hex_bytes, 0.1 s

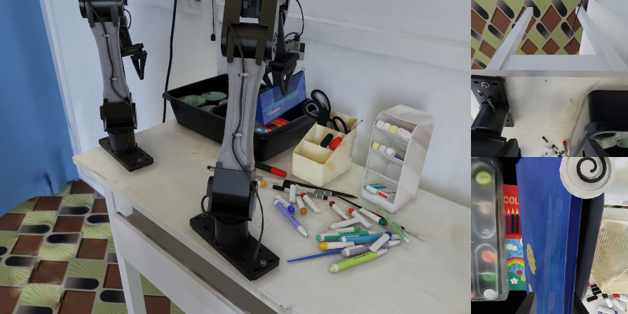R 113 358 976, 18 98 6, 76 -10 -65, 28. L -307 382 1140, 22 95 -23, 70 1 71, 58. Camera 530, 0 50 87, 100 0 0

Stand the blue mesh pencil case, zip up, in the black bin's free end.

7F57FB7F9800800800CE08008008008008008005C9
